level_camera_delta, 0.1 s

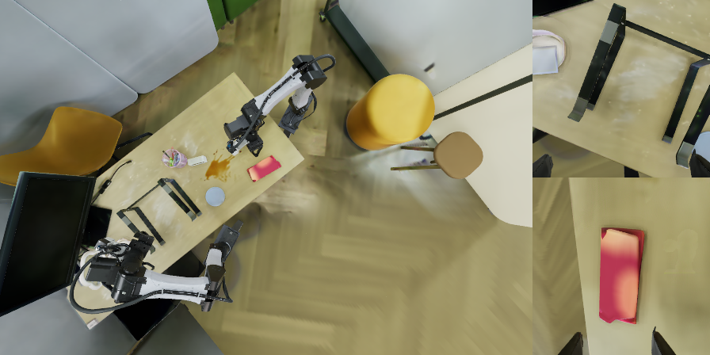R -57 1005 165, 6 84 -54, -48 49 72, 45. L -478 824 -213, -41 89 22, 49 1 87, 92. Camera 1145, 0 100 4, 100 0 0

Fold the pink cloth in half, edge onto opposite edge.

done
